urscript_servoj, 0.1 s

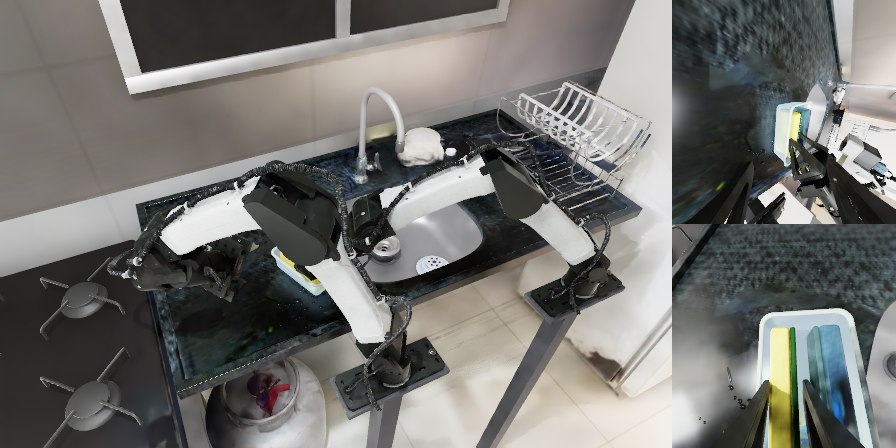R joints 68 137 109 -29 26 42, 286 282 51, 59 29 -75, 35 -93 -9, 34. L joints 53 117 86 -81 47 30, 286 404 110, 43 -64 -64, 34 -54 77, 75. Camera -346 503 794, 66 -31 -69, -42 -91 0
servoj([1.1876, 2.3957, 1.9081, -0.5042, 0.4455, 0.7322]) # right
rq_move(163) # right
servoj([0.9226, 2.0351, 1.5051, -1.4128, 0.8137, 0.5151]) # left
rq_move(50) # left

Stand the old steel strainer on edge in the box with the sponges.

servoj([1.1865, 2.3286, 1.8990, -0.5480, 0.4372, 0.7151]) # right
rq_move(164) # right
rq_move(48) # left
